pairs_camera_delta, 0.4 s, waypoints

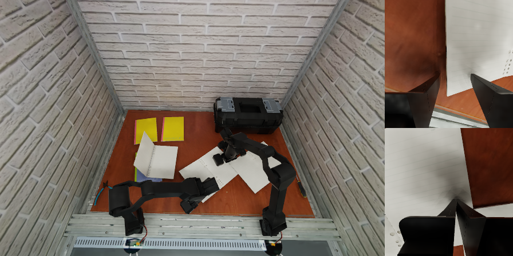R 206 193 971, -3 57 82, 92 -30 24, 0. L 45 348 830, 20 44 87, 76 -63 14, 48. Camera 890, 1 -63 -78

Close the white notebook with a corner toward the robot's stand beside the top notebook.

R: position x=+0 y=+4 z=+2 rotation rx=-0.9 ry=+0.1 rz=-0.4 | L: position x=+7 y=-8 z=-1 rotation rx=+0.0 ry=+0.2 rz=+0.1 grip=-1
